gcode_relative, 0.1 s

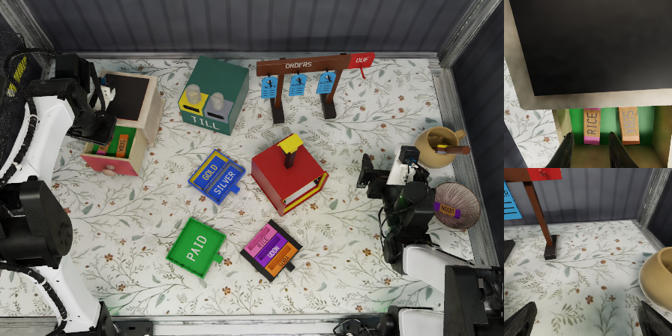R 369 -323 114, 95 -6 -30, -7 -100 -3, 91. L 439 345 114, 20 7 -98, -24 -96 -11, 31. Camera 1 2 928, 40 -1 -92, -1 -100 1

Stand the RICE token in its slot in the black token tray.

T2 G91 G1 X-0.3 Y-0.2 Z-2.9 A0.1 B0.1 C0.3 S30.5
